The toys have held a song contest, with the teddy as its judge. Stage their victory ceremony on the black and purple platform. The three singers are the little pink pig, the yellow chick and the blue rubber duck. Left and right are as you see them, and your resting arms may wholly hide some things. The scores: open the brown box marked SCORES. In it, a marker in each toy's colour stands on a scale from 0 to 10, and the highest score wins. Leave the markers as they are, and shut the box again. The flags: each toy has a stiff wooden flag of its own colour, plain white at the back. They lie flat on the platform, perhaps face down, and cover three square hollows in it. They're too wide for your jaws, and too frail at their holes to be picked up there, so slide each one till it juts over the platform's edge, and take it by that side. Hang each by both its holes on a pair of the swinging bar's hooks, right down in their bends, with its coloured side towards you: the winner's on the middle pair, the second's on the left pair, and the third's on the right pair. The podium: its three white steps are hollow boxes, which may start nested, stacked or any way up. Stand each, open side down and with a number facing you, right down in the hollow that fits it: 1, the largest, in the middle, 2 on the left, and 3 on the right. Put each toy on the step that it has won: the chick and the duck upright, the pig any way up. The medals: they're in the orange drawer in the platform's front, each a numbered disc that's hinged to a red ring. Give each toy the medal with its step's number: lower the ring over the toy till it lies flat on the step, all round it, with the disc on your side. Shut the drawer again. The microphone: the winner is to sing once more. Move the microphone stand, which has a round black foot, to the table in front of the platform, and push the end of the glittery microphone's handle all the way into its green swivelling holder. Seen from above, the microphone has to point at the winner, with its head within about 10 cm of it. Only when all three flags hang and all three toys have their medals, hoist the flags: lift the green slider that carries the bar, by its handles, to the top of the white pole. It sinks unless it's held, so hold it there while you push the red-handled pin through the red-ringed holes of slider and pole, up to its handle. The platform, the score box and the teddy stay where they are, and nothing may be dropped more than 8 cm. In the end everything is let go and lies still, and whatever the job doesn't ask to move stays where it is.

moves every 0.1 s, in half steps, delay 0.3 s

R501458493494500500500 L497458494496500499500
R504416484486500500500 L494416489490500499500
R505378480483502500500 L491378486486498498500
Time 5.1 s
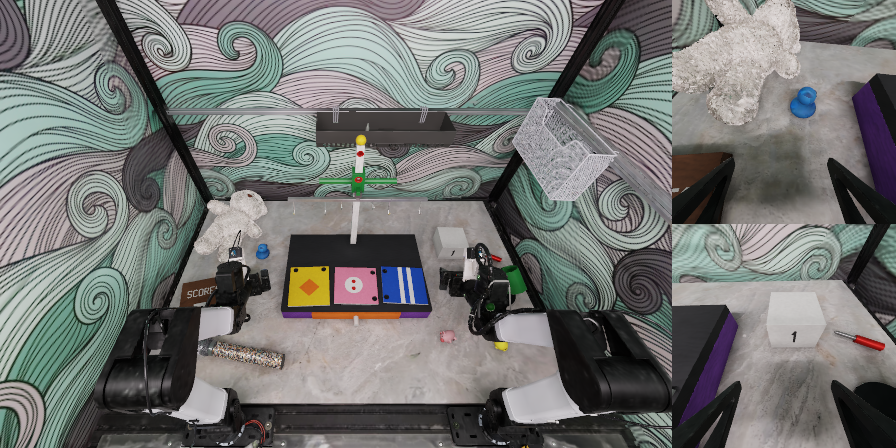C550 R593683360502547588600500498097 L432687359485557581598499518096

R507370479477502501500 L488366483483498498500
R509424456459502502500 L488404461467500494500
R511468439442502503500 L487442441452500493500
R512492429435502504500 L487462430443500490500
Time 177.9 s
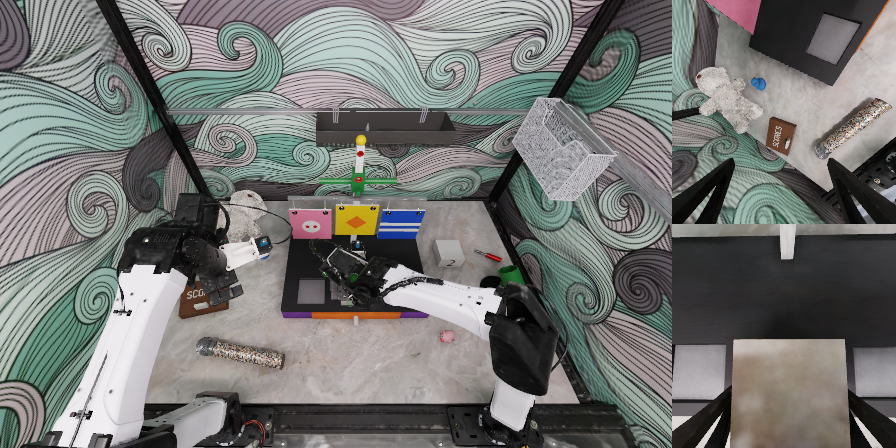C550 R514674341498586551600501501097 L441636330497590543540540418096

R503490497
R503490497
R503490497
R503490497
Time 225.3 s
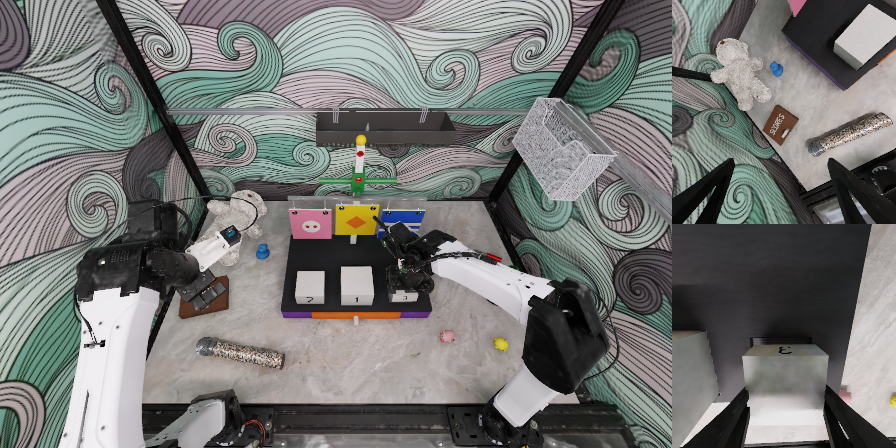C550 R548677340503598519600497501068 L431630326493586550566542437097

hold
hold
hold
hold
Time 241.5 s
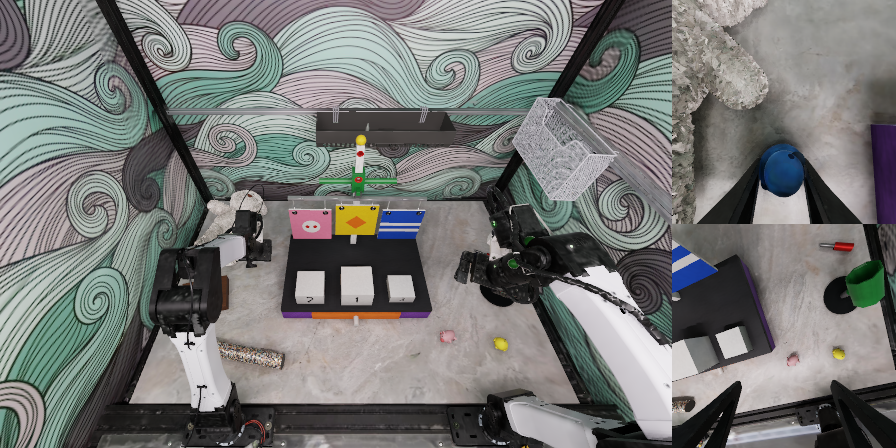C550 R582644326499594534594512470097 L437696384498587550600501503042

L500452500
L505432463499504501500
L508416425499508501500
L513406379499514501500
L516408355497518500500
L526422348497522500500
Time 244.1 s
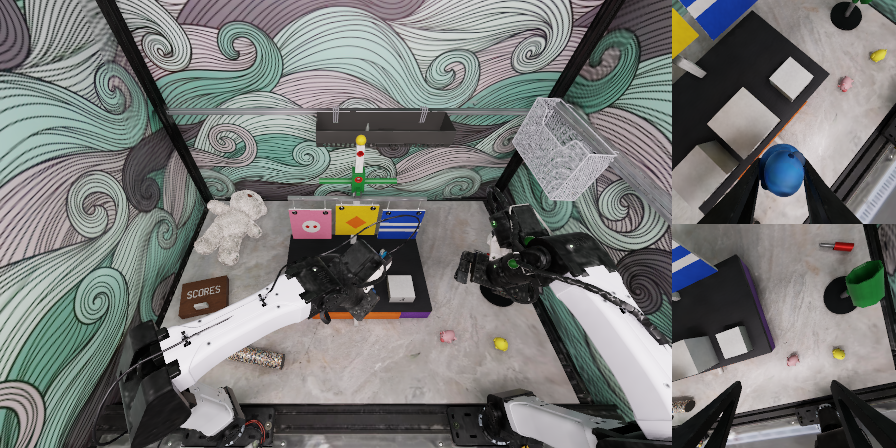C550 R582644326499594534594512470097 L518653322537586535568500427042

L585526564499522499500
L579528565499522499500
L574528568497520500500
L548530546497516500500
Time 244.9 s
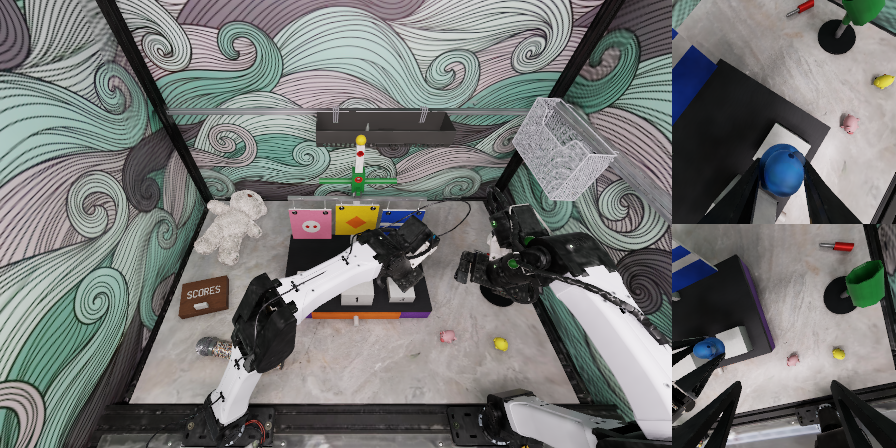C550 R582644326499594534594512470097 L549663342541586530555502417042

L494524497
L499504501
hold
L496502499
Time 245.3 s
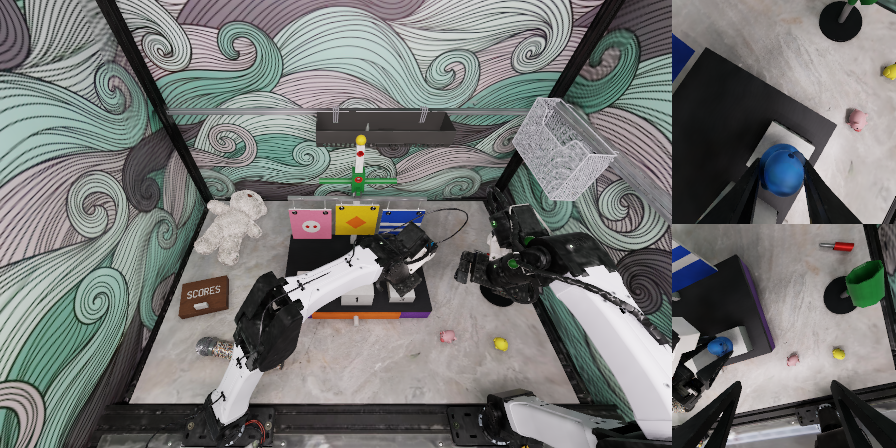C550 R582644326499594534594512470097 L549669342540587528554502416042

L494502497
L494502497
L494502497
L494502497
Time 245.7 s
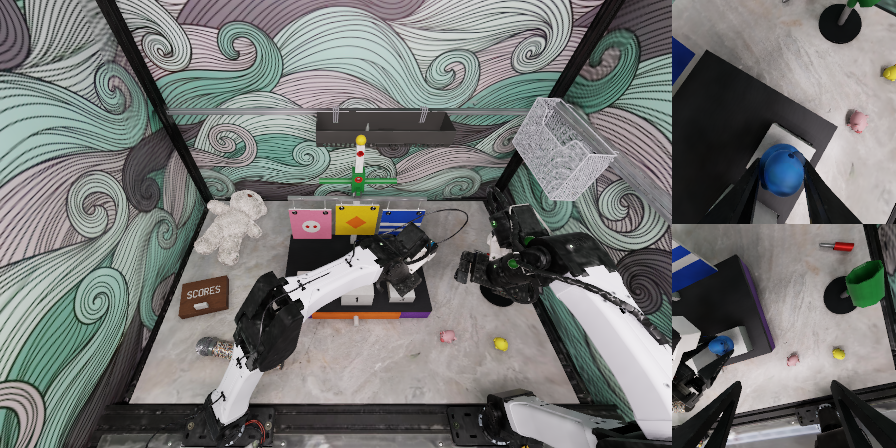C550 R582644326499594534594512470097 L549669342541587528554502416042

L494502497
L494502497
L494502497
L494504497
L494502497
L496502496
L497500497
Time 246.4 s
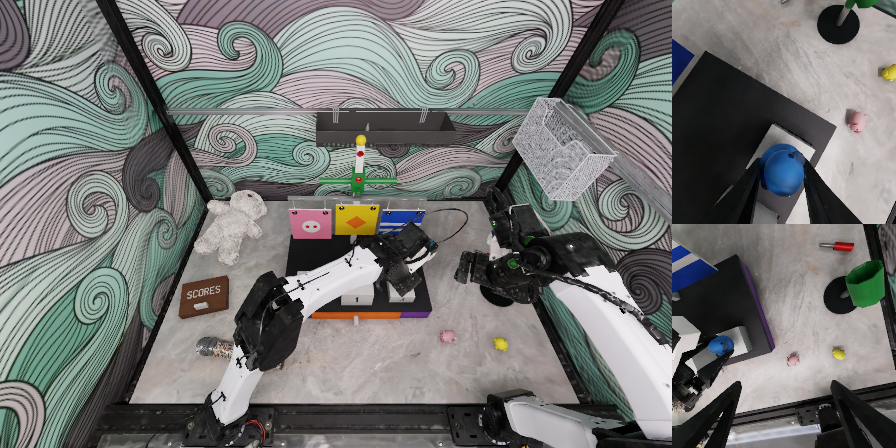C550 R582644326499594534594512470097 L549669342542587528553502415042

L497500497
L497498497
L497498497
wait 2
L499496499
L499496499
L499494499
L499494499
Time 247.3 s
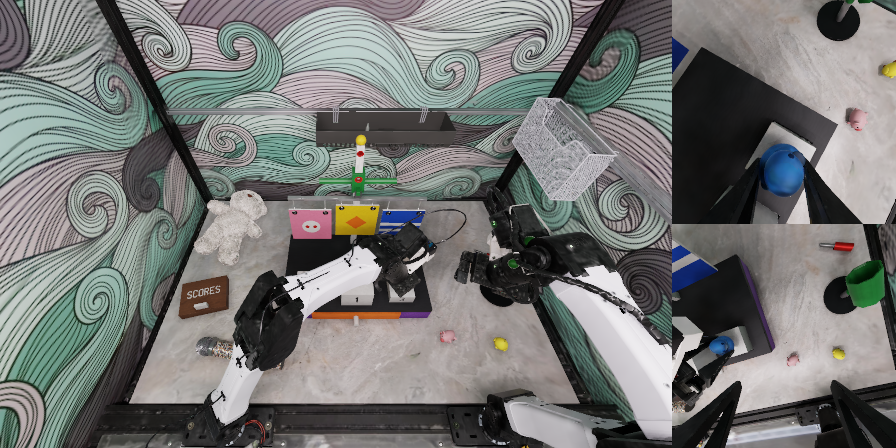C550 R582644326499594534594512470097 L549670342541587526552501415042

L500502500
L500506500
L500512500
L500512500
L501506501
L503506503
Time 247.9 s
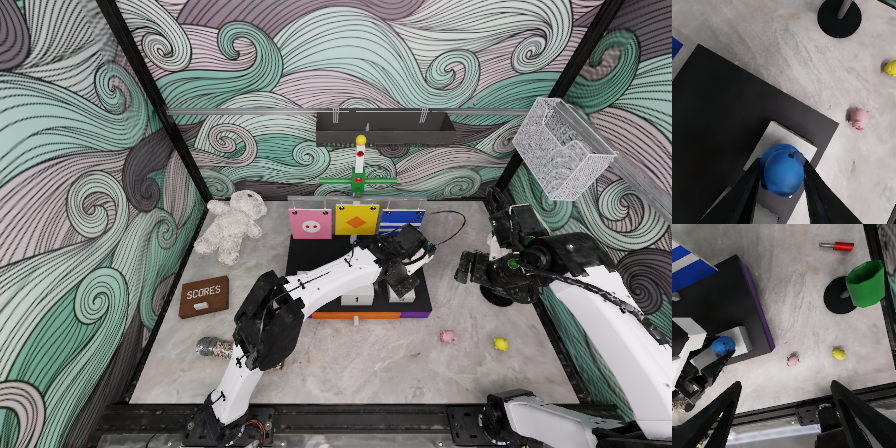C550 R582644326499594534594512470097 L548672341541587526552501415042

L503506503
L503506503
L503502503
L503498503
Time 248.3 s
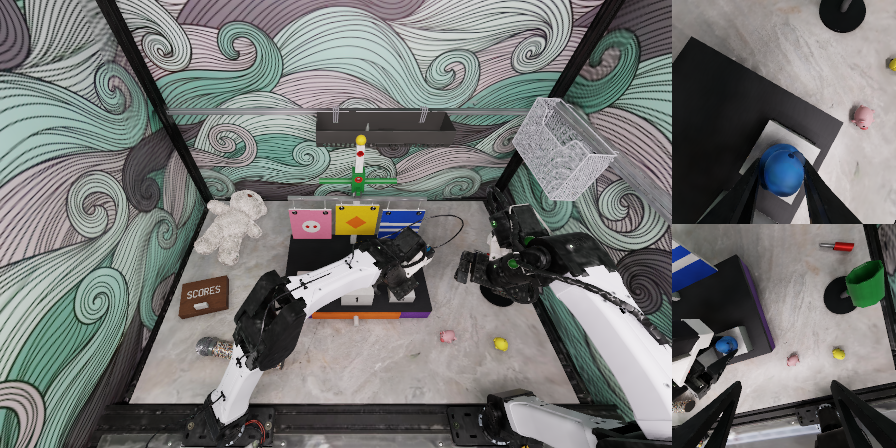C550 R582644326499594534594512470097 L548674341541587526552501415042

hold
hold
hold
hold
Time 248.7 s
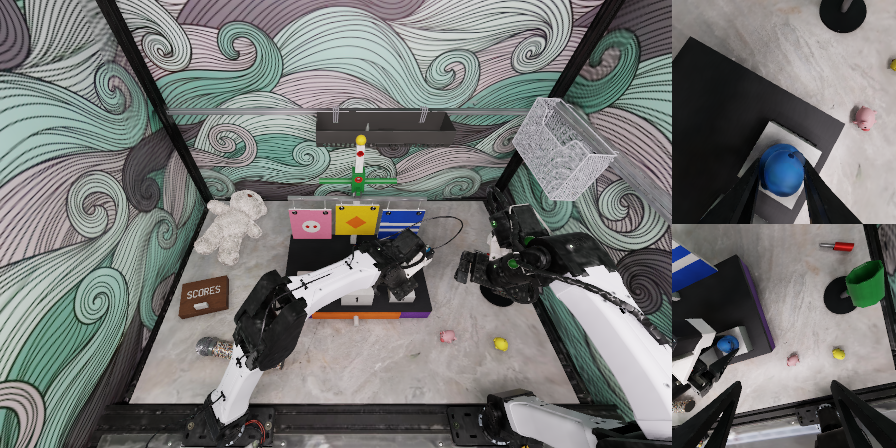C550 R582644326499594534594512470097 L548675342541587526552501415042

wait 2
L500498500500500500522
L500498500500500500522
L500498500500500500513
hold
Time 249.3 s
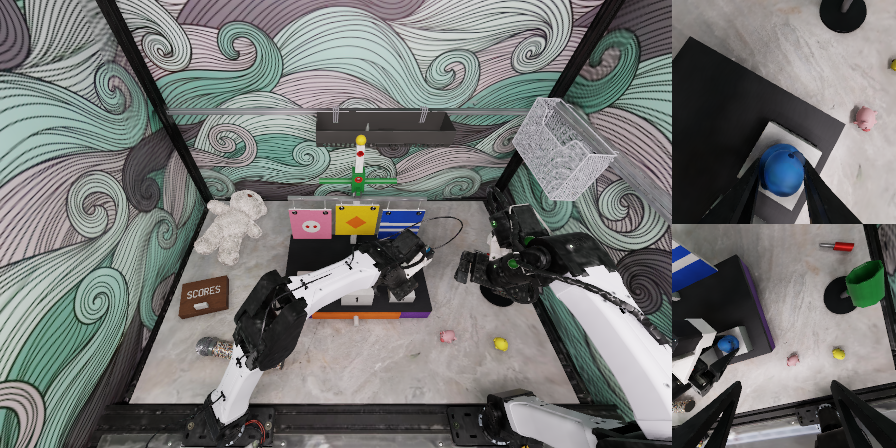C550 R582644326499594534594512470097 L548675342542587526552501415046

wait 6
R522502491496482493500
R545504482491464486500
R559508473488450480500
R556508465485442481500
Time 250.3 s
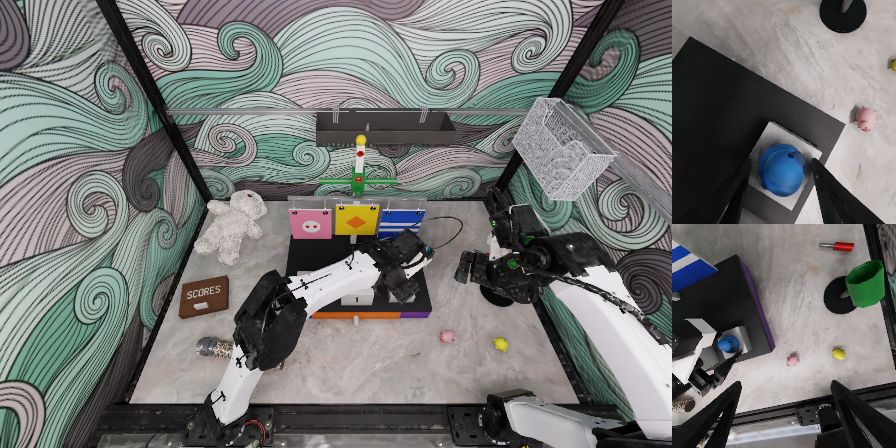C550 R582644327498594534595512470097 L548675342542587526552501415062

R535508467487448485500 L494478497
R519504471490458490500 L489458495
R502502477491470495500 L484440490
R498502482494482497500 L483420489
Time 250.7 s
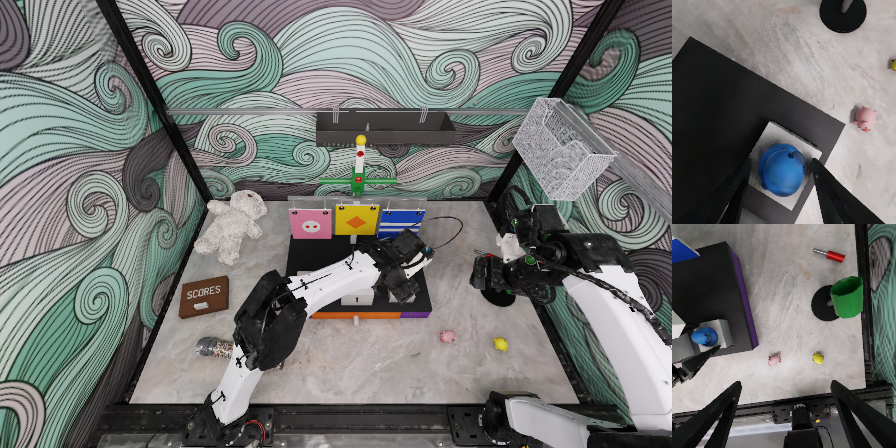C550 R592645325501595530599504485097 L548675342542587526552501415062

R495500485496490499500 L474416461503502497500
R495500485497494500500 L466420434503504497500
R495500485496496502500 L455438394501508499500
R497500486 L450458364499510501500
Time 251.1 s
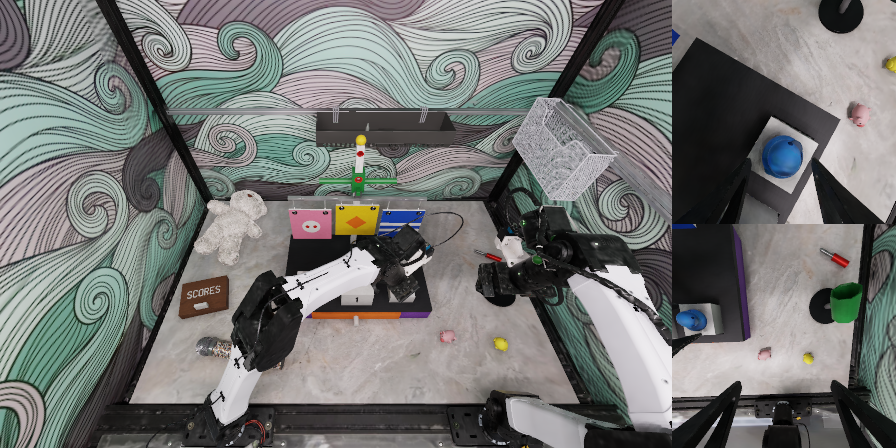C550 R594645324501596528600500498097 L547670341541588526552501415062

R497498486 L461478358497512503500
R497498486 L473486372500510503500
R495498487 L496504405501506501500
R495498487 L514520428501504501500
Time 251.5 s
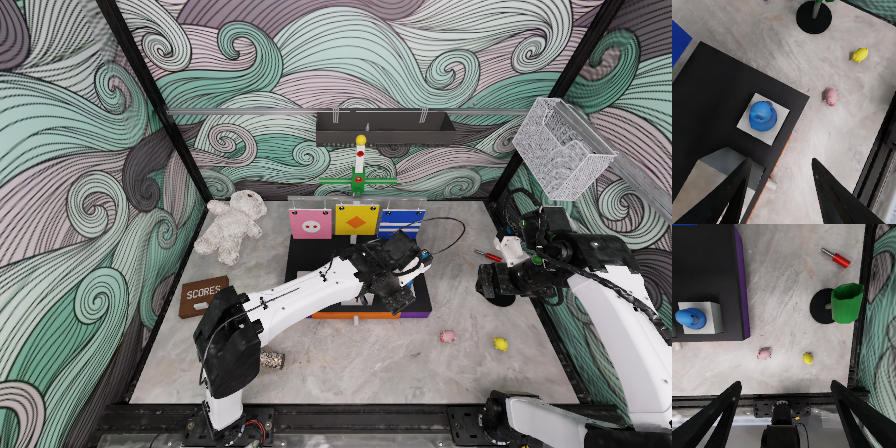C550 R594645324500596528600500499097 L540660325544587524547501412062

R495498487 L549540461501502501500
R495498487 L573550484503502500500
R495498487 L605572509503502500500
R497498489 L625582522504504498500
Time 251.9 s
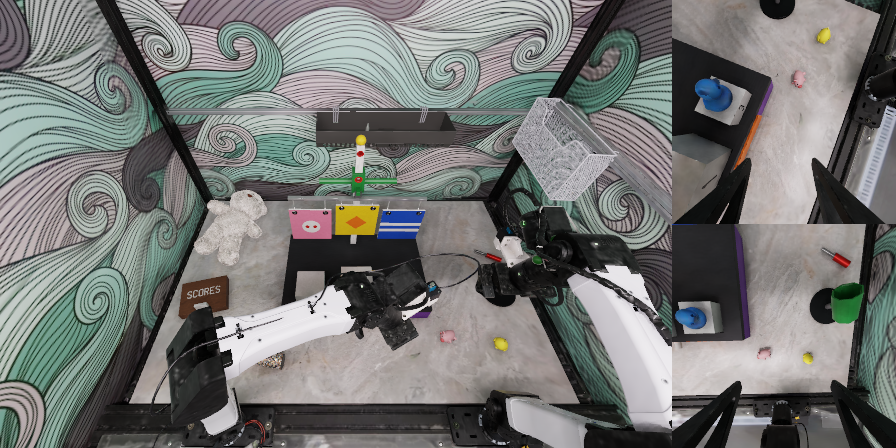C550 R594645324500596527600500499097 L540660308545587519539500408063

R497498492 L634578528506504497500
R498496496 L634572528506506494500
R500496497 L605558520506504494500
L574550515507504496500
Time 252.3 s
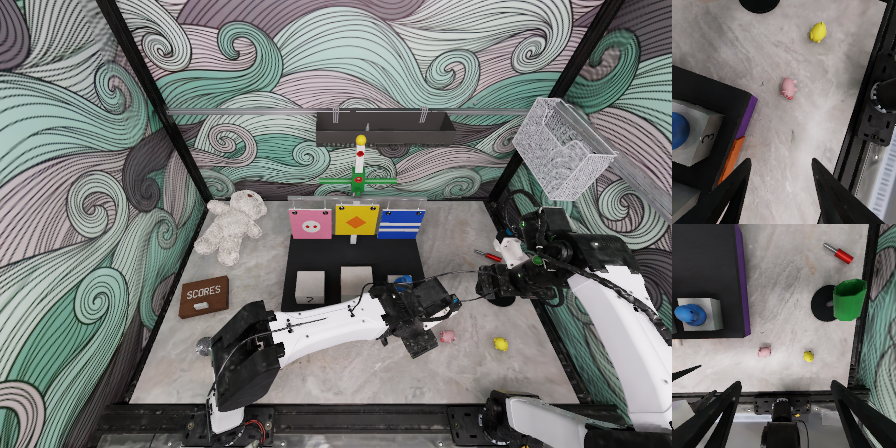C550 R594646323500597526600500500097 L552670307544589516536499407063

L544542509
L536536506
L527526504
L520518502
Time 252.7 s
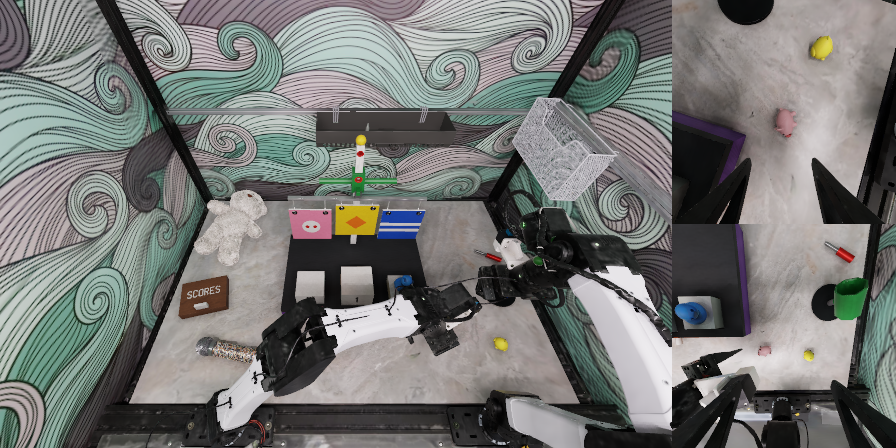C550 R594646322500597525600500500097 L569682311545588516534499406063

L514512500
L514508500
L511510500
L511510500
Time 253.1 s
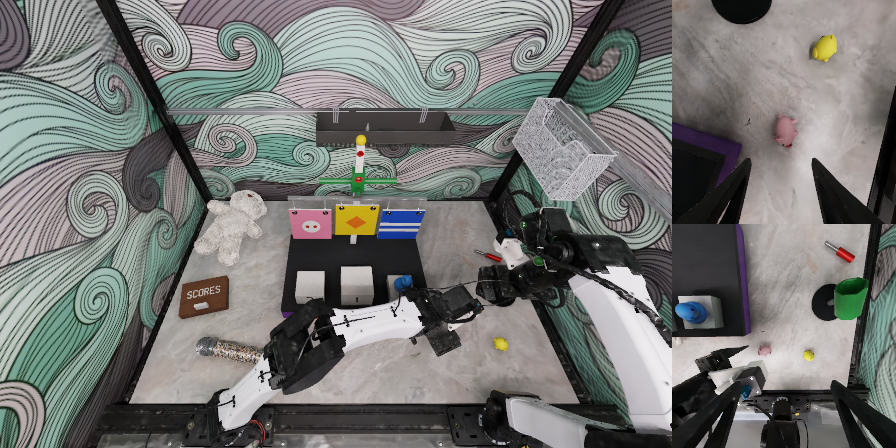C550 R594645322499597526600500500097 L572685312546587516533500406063

L511510500
L511510500
L511510500
L511510500
L510512498
L510512498
L507512498
L506508500
L507508501
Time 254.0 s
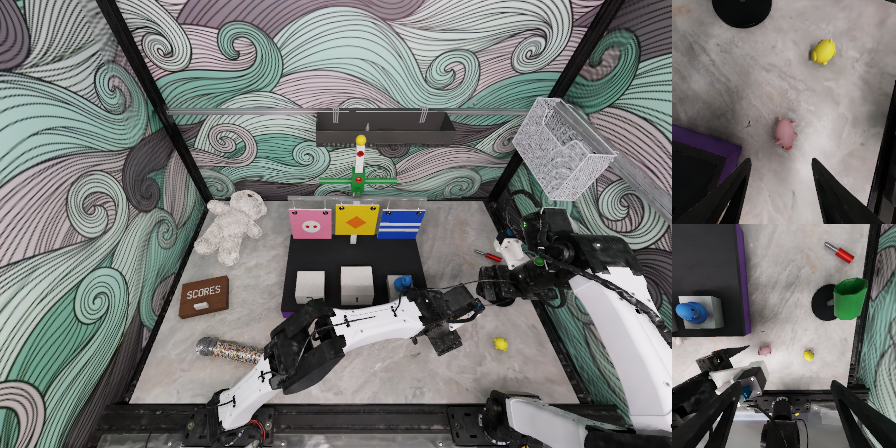C550 R594645322499597526600500500097 L572685312546587516533500406063

L506508503
L507508501
L506508503
L504508501
L506508500
L506508500
L504508501
L504508501
L513520501501494501500
L518530501501492501500
L523540502501490501500
L523544502501490501500
L523540505503490500500
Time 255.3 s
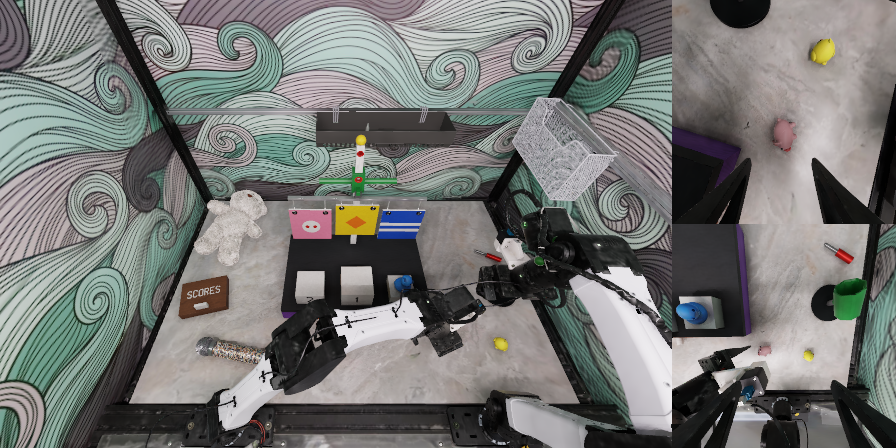C550 R594645322500597526600500500097 L573686312547587516533500406063

L523530508501492499500
L520524508503494497500
L516516507
L511516505
